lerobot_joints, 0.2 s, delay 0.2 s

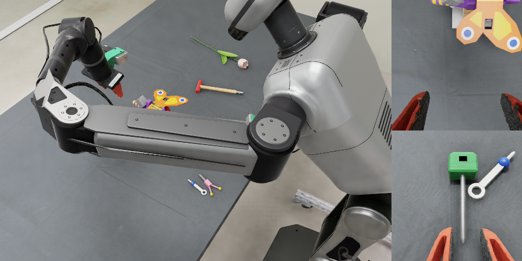R joints -46 140 -33 -133 -83 60, 152 -89 24, 68 36 -63, 46 -89 0, 21. L joints -49 152 -86 -13 77 30, 488 129 276, 0 -27 -96, -100 8 -3, 54. Camera -115 694 983, 34 -58 -74, -86 -50 0
{"right_j1.pos": -46.3, "right_j2.pos": 139.9, "right_j3.pos": -32.9, "right_j4.pos": -133.0, "right_j5.pos": -82.7, "right_j6.pos": 60.4, "right_grip.pos": 22, "left_j1.pos": -48.9, "left_j2.pos": 151.6, "left_j3.pos": -86.1, "left_j4.pos": -13.3, "left_j5.pos": 77.3, "left_j6.pos": 30.3, "left_grip.pos": 55}

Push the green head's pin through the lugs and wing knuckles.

{"right_j1.pos": -45.3, "right_j2.pos": 140.6, "right_j3.pos": -33.9, "right_j4.pos": -132.3, "right_j5.pos": -82.3, "right_j6.pos": 60.9, "right_grip.pos": 21, "left_j1.pos": -48.9, "left_j2.pos": 151.6, "left_j3.pos": -86.1, "left_j4.pos": -13.3, "left_j5.pos": 77.3, "left_j6.pos": 30.3, "left_grip.pos": 56}
